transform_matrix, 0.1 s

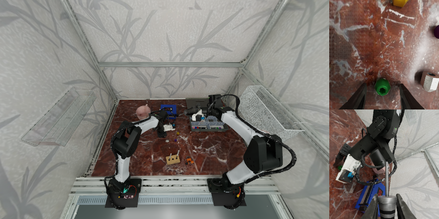R 371 -82 255, 12 96 -26, 54 15 83, 24. L 339 68 15, 5 -23 -97, -97 -23 0, 47. Camera -45 55 798, 63 1 -77, 0 -100 -1
right matrix: -0.831 0.543 0.123 0.371 0.243 0.155 0.958 -0.082 0.501 0.825 -0.261 0.255; gripper: 0.024
left matrix: 0.222 -0.974 0.054 0.339 -0.945 -0.228 -0.234 0.068 0.240 0.001 -0.971 0.015; gripper: 0.047

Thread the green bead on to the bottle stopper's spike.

right matrix: -0.830 0.544 0.123 0.371 0.244 0.155 0.957 -0.082 0.502 0.824 -0.261 0.255; gripper: 0.000
left gripper: 0.004
